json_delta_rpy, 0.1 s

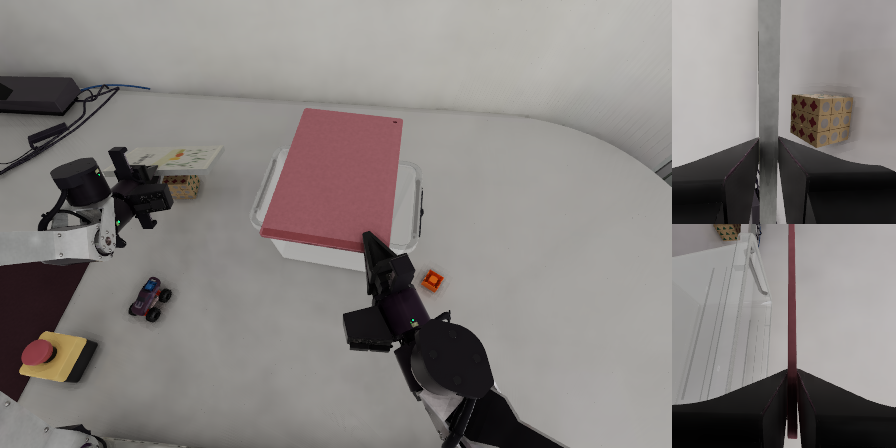R 321 -65 239, 91 41 -2, 1 2 100, 6. L 504 378 125, 91 8 -40, -40 -5 -92, 13. Camera 107 -37 635, 51 5 -86, 9 -100 0

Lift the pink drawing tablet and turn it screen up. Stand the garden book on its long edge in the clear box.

{"right": {"grip": 0.00}, "left": {"grip": 0.00}}
